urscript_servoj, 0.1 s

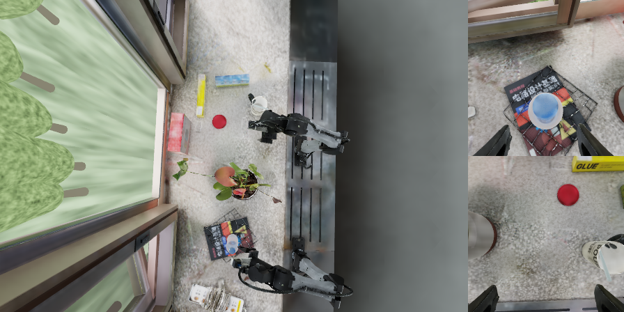R joints -14 78 99 -84 -5 -11, 278 -363 313, 46 -2 -89, -3 -100 0, 93. L joints -11 72 71 -41 0 0, 358 240 269, 73 -14 -67, -19 -98 0, 65. Camera 397 -149 1437, 0 -7 -100, -100 -4 0
servoj([-0.2431, 1.3610, 1.7199, -1.4582, -0.0921, -0.1892]) # right
rq_move(0) # right
servoj([-0.1935, 1.2600, 1.2407, -0.7165, -0.0017, -0.0053]) # left
rq_move(77) # left

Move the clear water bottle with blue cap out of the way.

servoj([-0.1999, 1.3310, 1.2119, -0.6173, -0.0067, -0.0092]) # left
rq_move(76) # left
